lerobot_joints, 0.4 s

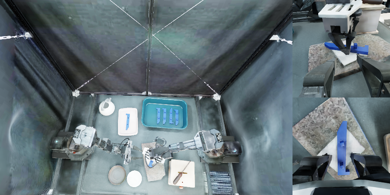R joints 9 21 9 0 60 126, -78 -50 40, 0 -2 -100, -42 -91 1, 42. L joints -7 23 56 0 -70 0, -59 31 70, -13 -97 -18, -99 13 0, 34. Camera -219 19 1258, 45 -1 -89, 2 -100 2
{"right_j1.pos": 9.2, "right_j2.pos": 20.5, "right_j3.pos": 8.8, "right_j4.pos": 0.0, "right_j5.pos": 60.4, "right_j6.pos": 125.7, "right_grip.pos": 68, "left_j1.pos": -7.1, "left_j2.pos": 23.2, "left_j3.pos": 56.4, "left_j4.pos": -0.2, "left_j5.pos": -69.6, "left_j6.pos": 0.5, "left_grip.pos": 55}

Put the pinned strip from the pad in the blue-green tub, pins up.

{"right_j1.pos": 9.3, "right_j2.pos": 20.3, "right_j3.pos": 9.0, "right_j4.pos": 0.0, "right_j5.pos": 60.4, "right_j6.pos": 125.4, "right_grip.pos": 0, "left_j1.pos": -7.1, "left_j2.pos": 23.2, "left_j3.pos": 56.4, "left_j4.pos": -0.2, "left_j5.pos": -69.6, "left_j6.pos": 0.5, "left_grip.pos": 56}
